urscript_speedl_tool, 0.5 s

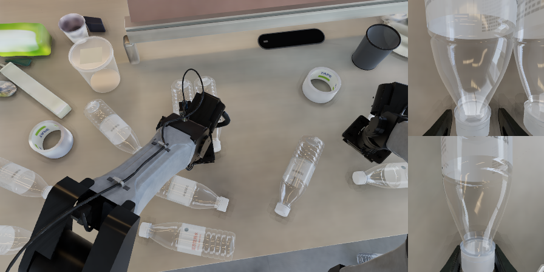R 403 678 281, 30 91 28, 70 -1 -72, 35. L -33 681 252, -4 97 25, 99 0 15, 55. Camera 700, 0 91 40, 100 0 0

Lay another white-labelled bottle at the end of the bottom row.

speedl(in_tool([0.048, -0.009, -0.064, 0.05, 0.10, 0.02]), a=5) # right
rq_move(213) # right
speedl(in_tool([0.027, 0.009, -0.070, -0.04, 0.06, -0.02]), a=5) # left
rq_move(102) # left
